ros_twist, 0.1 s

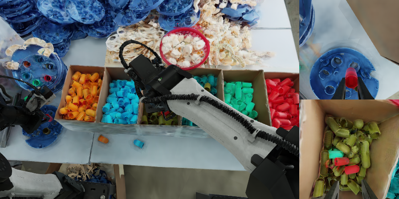R 297 7 161, 28 -1 -96, 23 -97 8, 35. L 236 421 79, 26 -17 -95, -58 -82 -1, 18. Camera 60 1 777, 36 7 -93, 9 -99 -4

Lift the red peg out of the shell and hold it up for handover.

right_twist: {linear: {x: -0.006, y: 0.005, z: -0.013}, angular: {x: 0.02, y: -0.09, z: 0.74}}
right_gripper: {position: 0.036}
left_twist: {linear: {x: 0.000, y: 0.000, z: 0.000}, angular: {x: 0.00, y: 0.00, z: 0.00}}
left_gripper: {position: 0.015}
